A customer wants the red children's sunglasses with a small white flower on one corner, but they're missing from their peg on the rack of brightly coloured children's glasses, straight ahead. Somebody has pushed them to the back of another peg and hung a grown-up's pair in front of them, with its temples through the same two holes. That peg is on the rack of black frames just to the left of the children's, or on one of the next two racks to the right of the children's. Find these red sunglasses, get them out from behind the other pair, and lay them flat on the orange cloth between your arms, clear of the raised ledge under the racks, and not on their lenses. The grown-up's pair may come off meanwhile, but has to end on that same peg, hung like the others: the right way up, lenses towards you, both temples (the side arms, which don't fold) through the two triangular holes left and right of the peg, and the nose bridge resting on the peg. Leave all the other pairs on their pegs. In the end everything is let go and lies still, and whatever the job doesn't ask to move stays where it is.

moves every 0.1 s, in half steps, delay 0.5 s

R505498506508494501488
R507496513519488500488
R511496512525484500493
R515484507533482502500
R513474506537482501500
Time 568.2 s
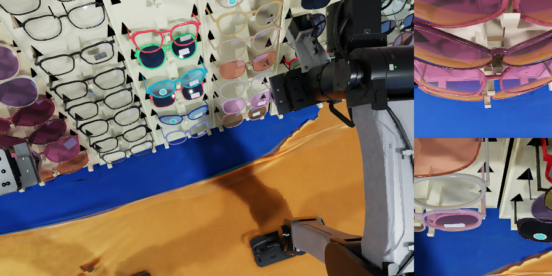C570 R546622321486588546596500528092 L415623281488589544595498530092

R511474506539480502500
R517482505546476502500
R529486503552472500500
R535486503559468498500
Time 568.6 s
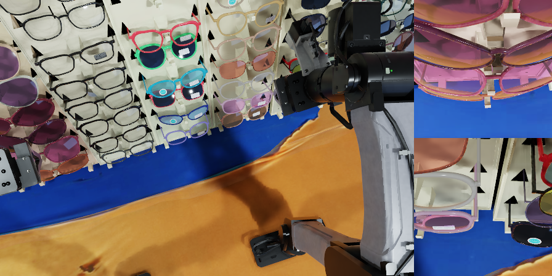C570 R549626321486586549595498531081 L415623281488589544595498530092

R532478506566464496500
R529476509569460494500
R526474510569458493500
R527472508570458491500
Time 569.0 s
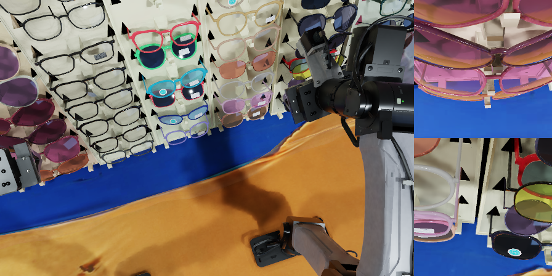C570 R555628320483578561593493535081 L415623281488589544595498530092

R525472506573458489500
R525470502573458487500
R523470499573458487500
R524470497572460485500
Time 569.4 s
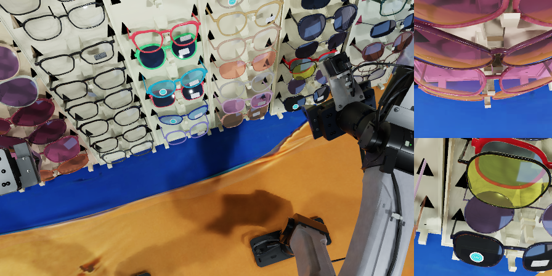C570 R565632318479562576591484539081 L415623281488589544595498530092

R529478494569462486500
R531486495564466491500
R535488494559470491500
R525490508541476496500
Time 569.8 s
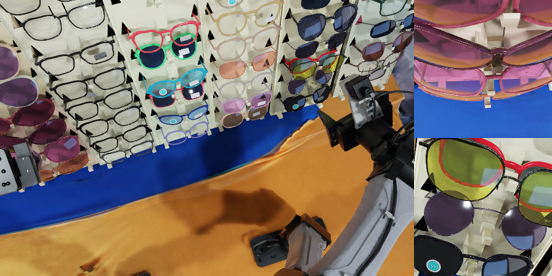C570 R574634318472540587586471541081 L415623281488589544595498530092

R515490517525482500500
R503486518516488501500
R496486520508492502500
R488488524500492506500
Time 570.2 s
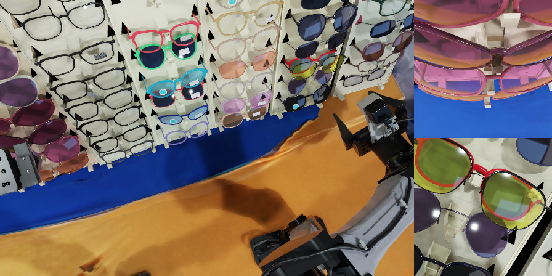C570 R583637318464519591582459541081 L415623281488589544595498530092

R486494525494492511500
R492498525492496512500
R499494523491500508500
R501488517494500505500
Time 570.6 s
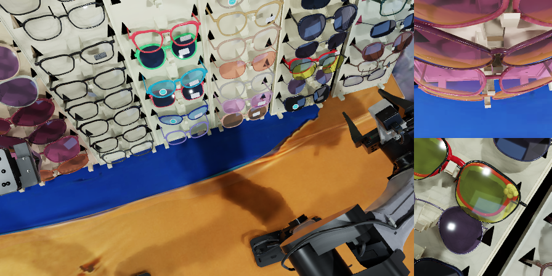C570 R588638321462513592579453539081 L415623281488589544595498530092

R498486518
R496484520497496503500
R494484519497496503500
R498484514
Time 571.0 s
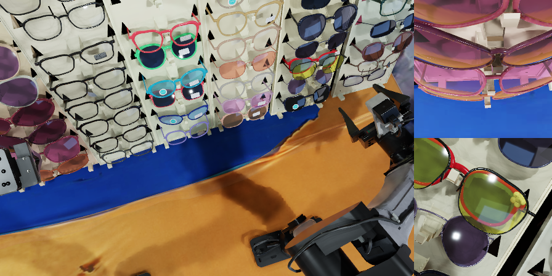C570 R586640324459514590580458543081 L415623281488589544595498530092

R498484508
R498486506
R496484505
R496484505
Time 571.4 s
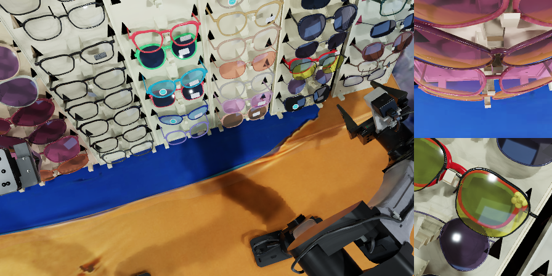C570 R586640326458516589580460545081 L415623281488589544595498530092

R496484505
R496484505
R496484505
R496484505
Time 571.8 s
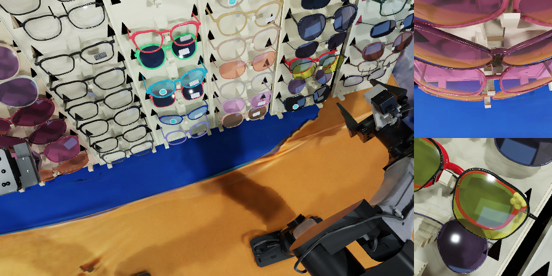C570 R586640327458517589580460545081 L415623281488589544595498530092

R496484505
R497484503
R497484503
R497484503
R497484503
R497484503
R497484503
R497488503
R496494501
R496498499
R496498499
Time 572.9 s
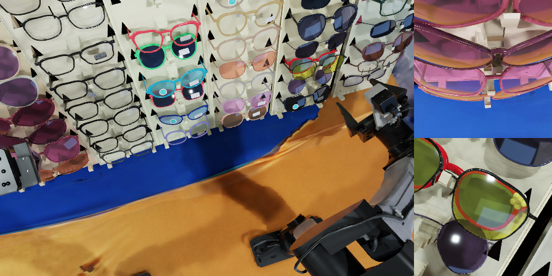C570 R586639327458517589580460545081 L415623281488589544595498530092

R496498499
hold
hold
hold
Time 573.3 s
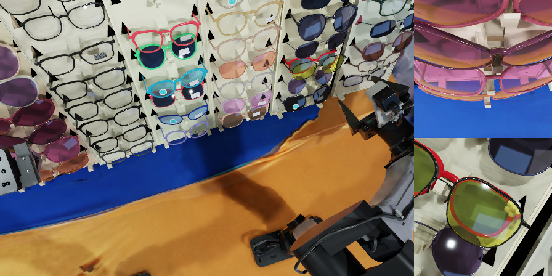C570 R586638327458516589580460545080 L415623281488589544595498530092

hold
hold
R496500499
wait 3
R499502508496500501491
R498502518490502499491
R494502538484502497495
R494508553479506493500
R493516561478508491500
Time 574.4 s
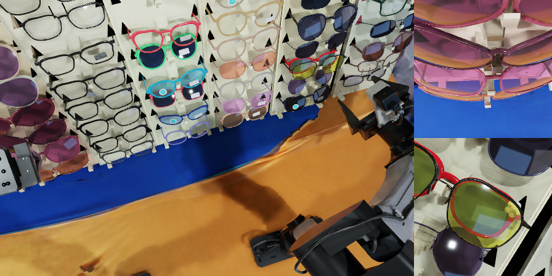C570 R586638327458517589580461545080 L415623281488589544595498530092

R495524557478512491500
R503524543483514493500
R508520536488514492500
R513514533492512491500
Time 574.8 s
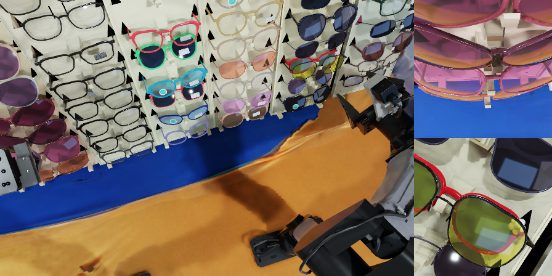C570 R582636332454520587578462550072 L415623281488589544595498530092

R512508535495510488500
R516504528500510487500
R516504524502510488500
R516502524502508488500
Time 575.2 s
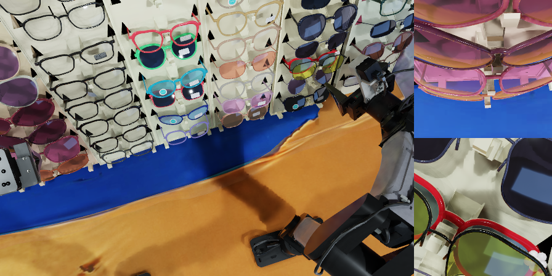C570 R578639339454528584578468554072 L415623281488589544595498530092

R513504525502508488500
R513504525502508488500
R514502523504508489500
R512500523504506489500
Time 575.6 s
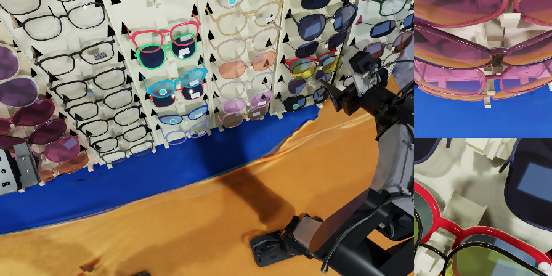C570 R577640342454532583578470555072 L415623281488589544595498530092

R515498519506506489500
R518496516506506489500
R519496512506508487500
R519496512506508487500
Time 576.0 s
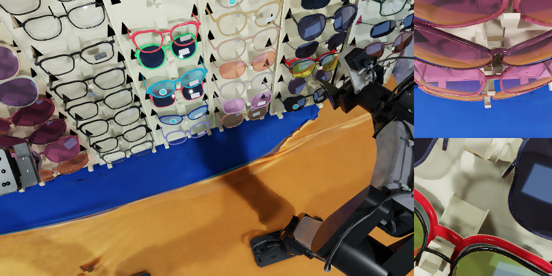C570 R575641344454533582578470556072 L415623281488589544595498530092

R519496512506508487500
R519494512507506490500
R519494512507506490500
R515496511505506491500
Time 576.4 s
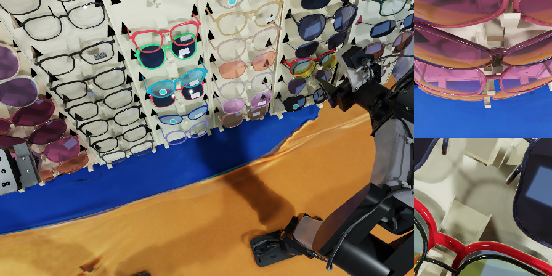C570 R575642345453534582577471556072 L415623281488589544595498530092

R514498509505506491500
R514498509504506493500
R514498509504504493500
R512498508504504493500
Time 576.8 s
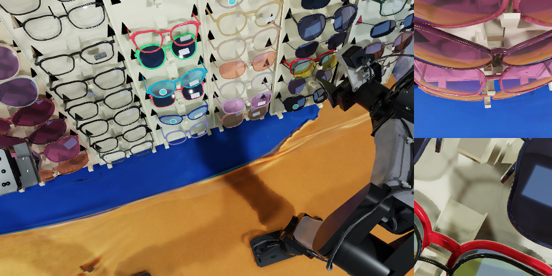C570 R575641345454534582577469555072 L415623281488589544595498530092

R513498506504504493500
R513498506504504493500
R513498506504504493500
R513498506504504493500
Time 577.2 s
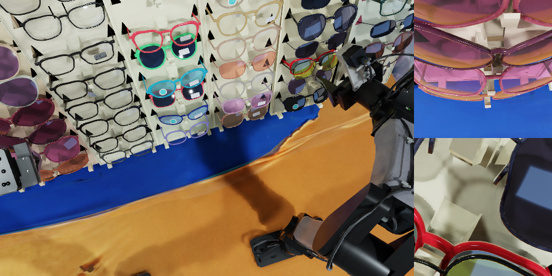C570 R576641345455534583577468555072 L415623281488589544595498530092

R513498506504504493500
R511500506502504494500
R509500505502504494500
R506502502
R504502501
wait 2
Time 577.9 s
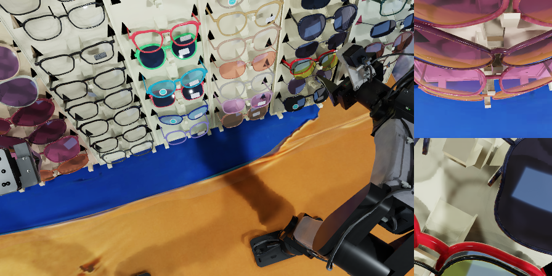C570 R576641346456534584577467554072 L415623281488589544595498530092

hold
hold
hold
hold
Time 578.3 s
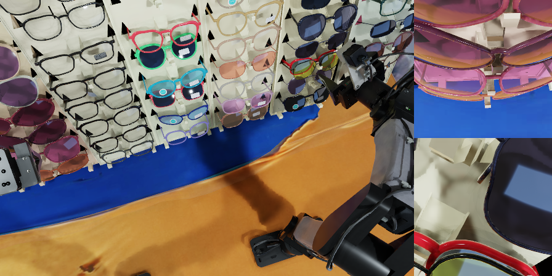C570 R577641346458534584578465553072 L415623281488589544595498530092

R498502499500500500494
R498502499500498500494
R499502497499498502489
R499502497499498502489
R499502497499498502489
R499502497499498502489
R499502497499498502489
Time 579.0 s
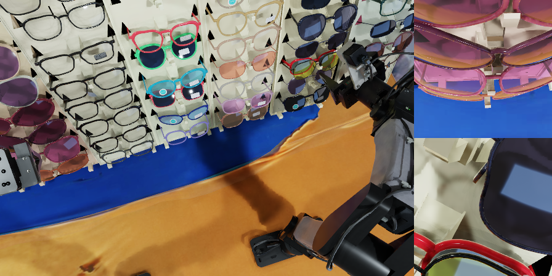C570 R577641346458534584578465552067 L415623281488589544595498530092

R498502499499498502489
R496502499499498502489
R496502499499498502489
R496502499499498502489
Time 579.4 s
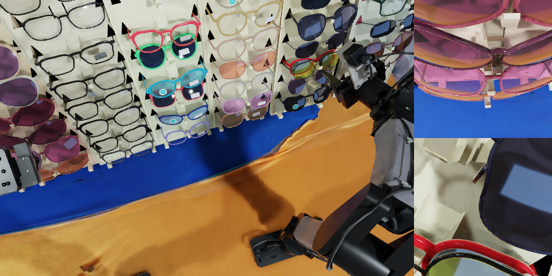C570 R577641346458534584578465552051 L415623281488589544595498530092

R498502499499498502489
R498502499499498502489
R498502499499500502489
R496502499499498502489
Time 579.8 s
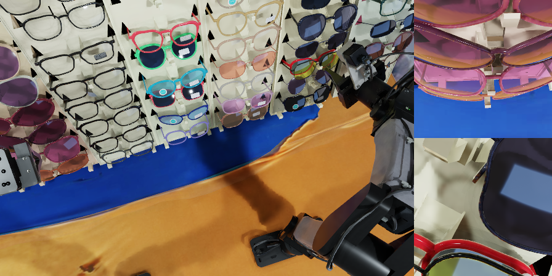C570 R577641346458534584578465552034 L415623281488589544595498530092

R498502499500498500490
R499502497500498500492
R499502497499500502495
R498502499499500502495
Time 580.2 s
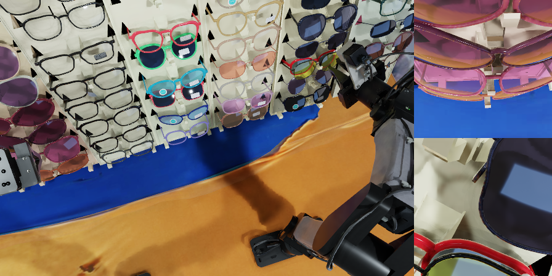C570 R577641346458534584578465552018 L415623281488589544595498530092

R496502499
hold
hold
hold
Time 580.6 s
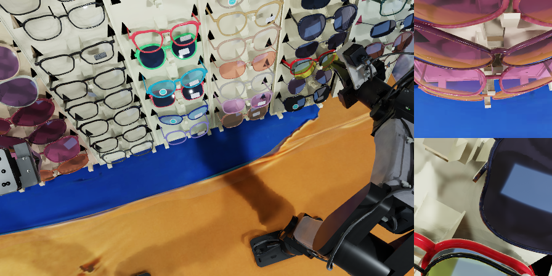C570 R577641346458534584577465552001 L415623281488589544595498530092

R499502497499500502504
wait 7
R498496499
R496494501501498503500
R496490501503496503500
